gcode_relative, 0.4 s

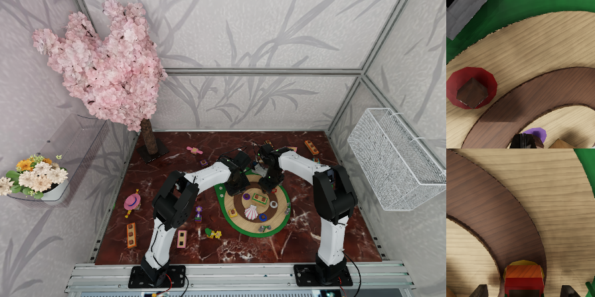R 347 -150 31, 1 1 -100, 67 -74 1, 56. L 330 -23 38, 12 -32 -94, 32 -88 34, 0. Camera -128 68 882, 64 -1 -77, -1 -100 0

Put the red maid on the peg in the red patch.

T1 G91 G1 X-0.1 Y-0.2 Z0.0 A0.0 B0.0 C0.0 S55.8
T2 G91 G1 X-0.1 Y0.3 Z-0.9 A-0.1 B0.2 C-0.1 S0.0
